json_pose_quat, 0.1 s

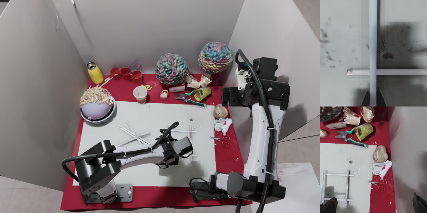R 281 -279 307, 48 -1 -88, -2 -100 0, 92. L 138 -21 30, 19 -2 -98, -7 -100 1, 7. Camera -96 5 931, 49 -1 -87, -3 -100 -1
{"right": {"position": [0.281, -0.279, 0.307], "rotation": [0.005, 0.969, -0.011, 0.248], "gripper": 0.092}, "left": {"position": [0.138, -0.021, 0.030], "rotation": [0.009, 0.995, -0.036, 0.094], "gripper": 0.007}}

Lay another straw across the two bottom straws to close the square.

{"right": {"rotation": [0.004, 0.969, -0.010, 0.248]}, "left": {"position": [0.142, -0.019, 0.028], "rotation": [0.002, 0.994, -0.037, 0.106], "gripper": 0.001}}
